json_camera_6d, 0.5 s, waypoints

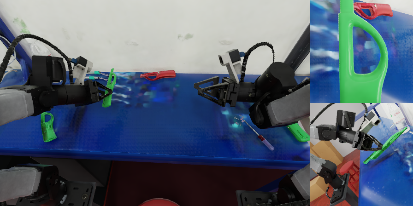R 130 -41 504, -100 -7 5, 7 -32 94, 69. L -167 -34 595, 62 -8 78, 76 -16 -62, 35. Camera 555, -3 -61 -79
{"right": {"position": [0.130, -0.041, 0.504], "rotation": [0.056, -0.943, -0.328, 0.067, -0.324, 0.944], "gripper": 0.069}, "left": {"position": [-0.167, -0.034, 0.595], "rotation": [-0.177, -0.984, 0.037, 0.764, -0.161, -0.625], "gripper": 0.035}}

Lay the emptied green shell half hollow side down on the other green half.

{"right": {"position": [0.132, -0.041, 0.507], "rotation": [0.070, -0.946, -0.317, 0.090, -0.311, 0.946], "gripper": 0.070}, "left": {"position": [-0.254, -0.006, 0.607], "rotation": [-0.298, -0.946, 0.132, 0.920, -0.321, -0.225], "gripper": 0.030}}
